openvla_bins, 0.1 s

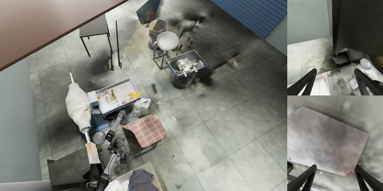R -423 805 2235, 9 65 76, -50 -63 60, 92. L -499 866 1415, -83 33 45, -11 -89 45, 92. Camera 1960, 0 -48 -88

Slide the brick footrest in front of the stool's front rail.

130 132 126 128 129 129 255 128 128 128 128 128 128 255
